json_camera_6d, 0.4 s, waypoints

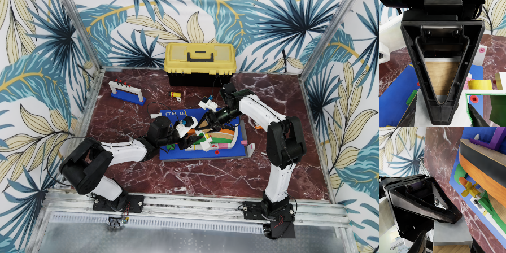R 42 12 938, -83 48 27, 43 26 87, 40. L 31 23 944, 88 -16 44, 36 83 -42, 52. Camera 979, 1 -50 -87
{"right": {"position": [0.042, 0.012, 0.938], "rotation": [-0.349, -0.836, 0.424, 0.430, 0.259, 0.865], "gripper": 0.040}, "left": {"position": [0.031, 0.023, 0.944], "rotation": [0.303, -0.533, -0.790, 0.362, 0.832, -0.421], "gripper": 0.052}}

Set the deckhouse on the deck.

{"right": {"position": [0.042, 0.012, 0.937], "rotation": [-0.350, -0.836, 0.422, 0.435, 0.254, 0.864], "gripper": 0.039}, "left": {"position": [-0.002, -0.004, 0.963], "rotation": [0.255, -0.650, -0.716, 0.558, 0.703, -0.440], "gripper": 0.011}}
